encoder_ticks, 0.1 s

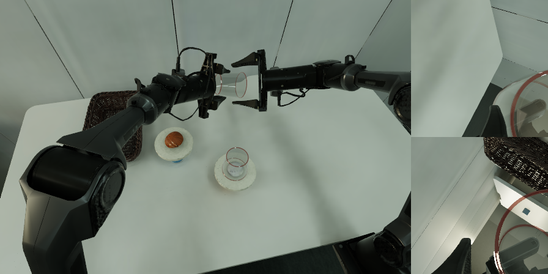R joints 1 116 -77 88 58 22, 470 -102 241, 39 87 -32, -81 15 -57, 99. L joints -29 119 -92 -73 24 -21, 470 -59 248, 48 -73 -48, 49 -23 84, 66. Camera 1 96 711, 55 -13 -83, -22 -98 0
2055,3368,1169,3047,2703,2302,99,1721,3405,1005,1222,2324,1812,66

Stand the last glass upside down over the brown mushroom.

2028,3344,1193,3029,2725,2302,99,1733,3366,1045,1236,2331,1821,50
